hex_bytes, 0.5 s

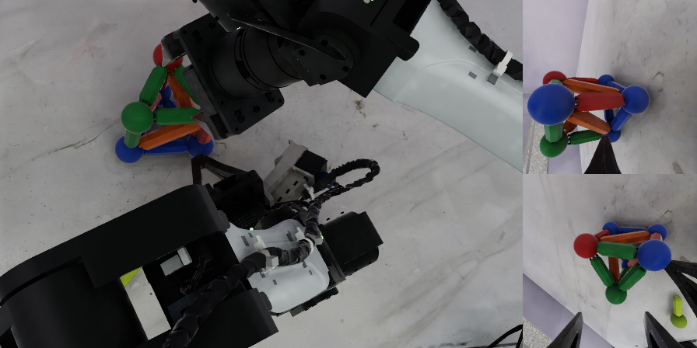R 85 560 316, -32 92 23, 59 38 -71, 56. L 120 665 281, -41 39 82, 35 90 -25, 0. Camera 728, 25 89 37, 96 -27 0

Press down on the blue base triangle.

7917DD8977EF7C183A6CD800800800800800800FFF
